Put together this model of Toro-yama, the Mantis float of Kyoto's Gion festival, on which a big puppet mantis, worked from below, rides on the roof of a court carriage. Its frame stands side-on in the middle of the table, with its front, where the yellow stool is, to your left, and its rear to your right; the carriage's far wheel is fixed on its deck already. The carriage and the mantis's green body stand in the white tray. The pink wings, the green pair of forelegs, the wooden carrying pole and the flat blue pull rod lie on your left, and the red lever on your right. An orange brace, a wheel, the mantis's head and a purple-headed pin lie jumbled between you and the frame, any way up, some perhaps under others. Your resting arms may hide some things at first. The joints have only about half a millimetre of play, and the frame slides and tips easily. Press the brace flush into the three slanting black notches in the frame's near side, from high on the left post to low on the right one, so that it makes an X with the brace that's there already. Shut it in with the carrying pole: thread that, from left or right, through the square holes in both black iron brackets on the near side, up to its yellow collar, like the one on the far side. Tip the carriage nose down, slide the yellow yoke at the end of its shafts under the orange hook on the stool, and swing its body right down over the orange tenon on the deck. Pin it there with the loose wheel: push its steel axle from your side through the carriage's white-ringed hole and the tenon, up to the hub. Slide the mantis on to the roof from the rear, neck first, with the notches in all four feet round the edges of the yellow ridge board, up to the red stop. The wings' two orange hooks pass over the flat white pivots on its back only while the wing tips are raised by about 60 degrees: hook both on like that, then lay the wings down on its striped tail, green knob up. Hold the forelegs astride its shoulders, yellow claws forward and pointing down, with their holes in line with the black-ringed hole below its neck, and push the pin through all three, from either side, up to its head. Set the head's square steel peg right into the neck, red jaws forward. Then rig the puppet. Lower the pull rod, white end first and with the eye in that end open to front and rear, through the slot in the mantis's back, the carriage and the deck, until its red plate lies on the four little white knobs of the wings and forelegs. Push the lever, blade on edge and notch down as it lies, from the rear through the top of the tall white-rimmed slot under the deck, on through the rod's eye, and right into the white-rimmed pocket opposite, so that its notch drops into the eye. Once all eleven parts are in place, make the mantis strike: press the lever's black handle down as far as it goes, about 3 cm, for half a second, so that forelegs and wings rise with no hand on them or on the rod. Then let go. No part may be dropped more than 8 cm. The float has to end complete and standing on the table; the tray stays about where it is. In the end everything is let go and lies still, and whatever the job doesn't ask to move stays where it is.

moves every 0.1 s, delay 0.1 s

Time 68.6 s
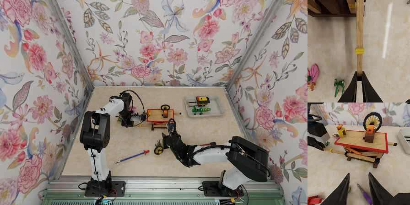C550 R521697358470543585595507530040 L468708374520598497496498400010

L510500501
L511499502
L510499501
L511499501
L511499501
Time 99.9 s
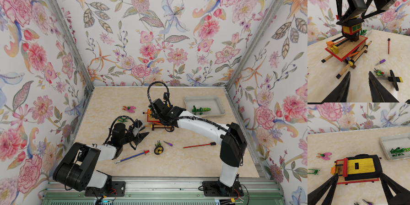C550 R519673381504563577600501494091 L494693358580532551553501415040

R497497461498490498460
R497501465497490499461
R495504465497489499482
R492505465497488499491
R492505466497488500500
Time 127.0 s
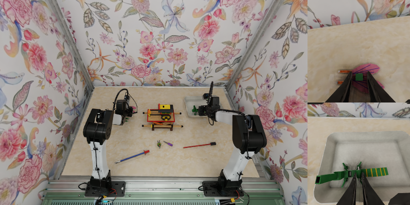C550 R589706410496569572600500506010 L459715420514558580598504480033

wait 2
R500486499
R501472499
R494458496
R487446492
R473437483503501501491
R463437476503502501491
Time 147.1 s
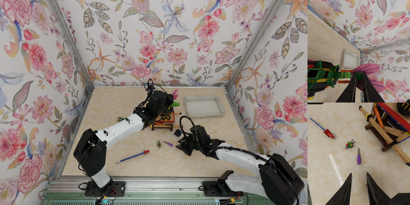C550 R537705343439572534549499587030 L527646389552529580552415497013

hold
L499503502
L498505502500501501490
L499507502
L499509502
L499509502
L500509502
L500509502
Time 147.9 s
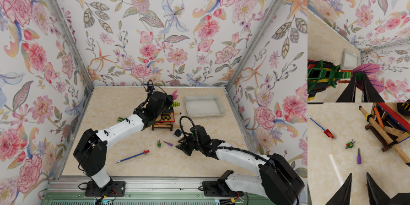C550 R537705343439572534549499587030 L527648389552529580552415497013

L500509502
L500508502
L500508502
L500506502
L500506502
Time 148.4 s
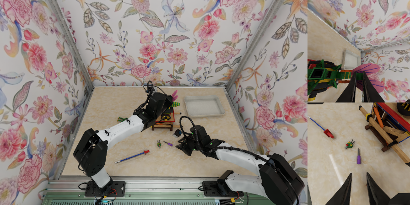C550 R537705343440572534549499587030 L527649389552528580552414496013

L500506502
L500506502
L500506502
L501505501
L502505500
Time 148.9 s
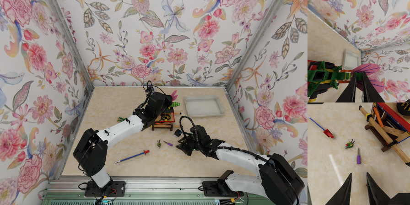C550 R537705343440572534549499587030 L526649389552528580552415496013

L502505500
L501505501
L501504501
L501504501
L501504501
L501503501
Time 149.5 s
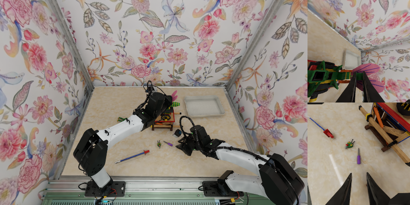C550 R537705343440572534549499587030 L527649389553528580552415496013

L500502501
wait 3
L501502500500500501490
L501503499500500502490
L501505499
L501506499
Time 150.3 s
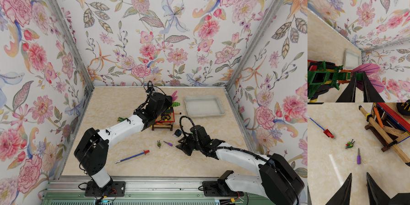C550 R537705343440572534549499587030 L527650389553529580553415496013

L501506499
L501508499
L501505499
L501502499
L501502498
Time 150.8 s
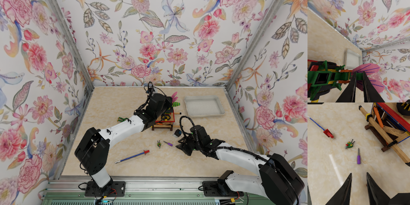C550 R537705343440572534549499587030 L527652390553530580553416496013

L501502498
L501502498
L501502498
L500502499
L500502499
L499502500
L499502500
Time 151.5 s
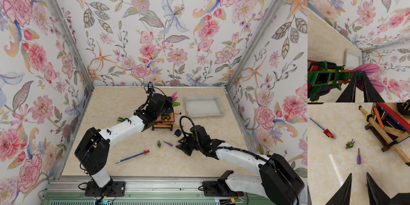C550 R537705343440572535549499587030 L527652390553529580553416495013

L499502500
L499502500
L499502500
L499502500
L499502500
L499502500
L499502500
L499502500
L499502500
L499502500
L499502500
L499502499
L500502499
L499502499
L499502500
L501502500500499505490
L502503500500500509490
L503503501499499513490
L503504501499499515490
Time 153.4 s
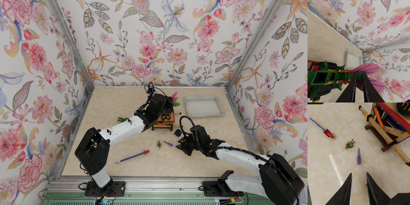C550 R537705343440572535549499587030 L527652389551530580556418495013

L504505501499499516490
L503505501499499517490
L503505501498499517490
L503506501498500518490
L503506501498500519490
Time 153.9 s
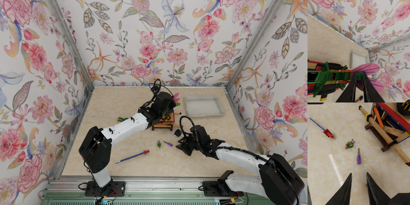C550 R537705343440572535549499587030 L529653389544539581571429496013

L503506501499500521490
L503507501499500522490
L502507500499500522490
L502507500499500522490
L501506500499499523490
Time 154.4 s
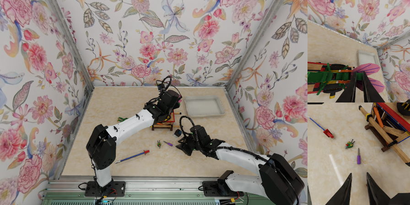C550 R537705343440572535549499587030 L531655389533548581586449495013

L501507500500499523490
L501507500500500522490
L500507500500500522490
L500507501499500522490
L501507500499499522490
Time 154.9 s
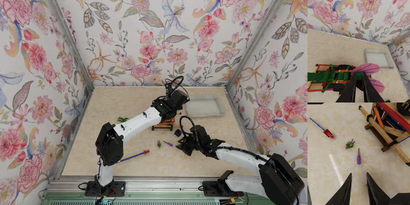C550 R537705343440572535549499587030 L532657389519554582596474495013

L500507500499499522490
L499506500499499519490
L499505500499500517490
L499504500499500511490
L499502500499500506490
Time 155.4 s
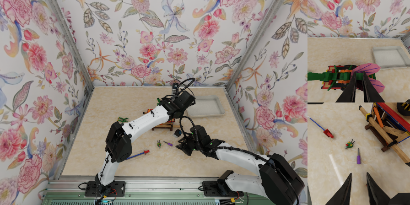C550 R537705343440572535549499587030 L533659389506557582600498495013

hold
hold
hold
R492511505 L500501500499500501514
R483521509 L500500500500500500513
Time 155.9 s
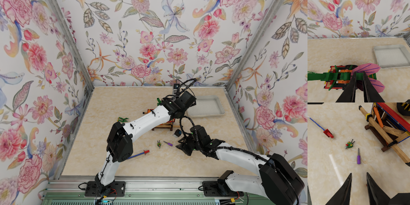C550 R537705343440572535549499587030 L533660389504558582600501494014

R479528513499501499500 L500500500500500500512
R477526513 L501498501
R479515516503502502500 L501498501
R479508519505502503500 L501498501
R483501517506501503500 L501492491
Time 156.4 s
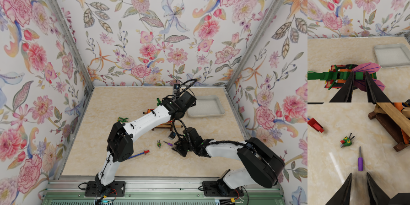C550 R532717345443576531549502587030 L533660389504558581600502494025

R487497513505501503500 L500485481
R492497508503500502500 L490482471498502502500
R493497505 L480479463496504504500
R494499504 L468481460493506506540
R494499504 L460482462492507507540
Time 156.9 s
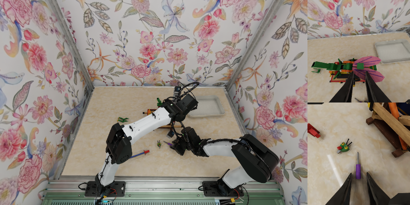C550 R530717348441573534550500587030 L531660382501561579599508492034

R495498504 L459485465491508507523
R496497503 L472488475493506504500
R497498502 L471495477492507505500
R499499501 L468501477491508506500
L463503475489509507500
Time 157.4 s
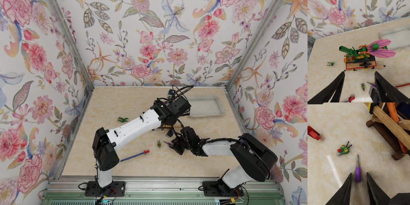C550 R529716349441573535550499587030 L519658371500569573597518483066

L460502478488510507500
L460504481487512507500
L469505486489510505500
L469510488487512506500
L470513490485514507500
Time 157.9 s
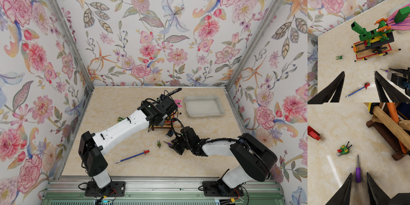C550 R529716349441573535550499587030 L504663365496579561591528470066

L476510491488511505500
L475511494487512505500
L474513495486514505500
L468519498483515507500
L464522500481515509500
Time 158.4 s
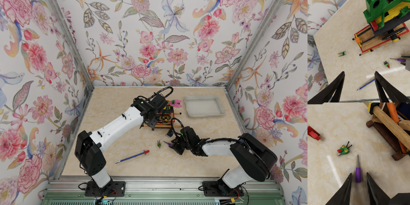C550 R529716349441573535550499587030 L492671365492588546583532454066

L468524499480518506500
L470529498478519504500
L470531496477520501500
L470531493476521498500
L471528490477522494500
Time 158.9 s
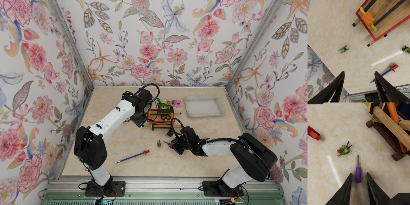C550 R529716349441573535550499587030 L476680367488596525571526435066

L472527488477522491500
L473525486479522487500
L476523485480522484500
L478521483482521480500
L480518483484521478500
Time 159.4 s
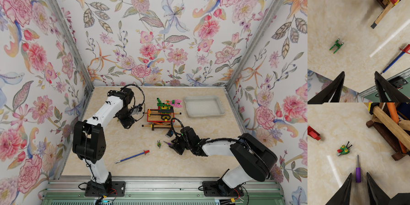C550 R529716349441573535550499587030 L460689366498600501557502418066

L482516481487520474500
L484513481490519472500
L487510481494518470500
L489507482498516469500
L492503486503514468500
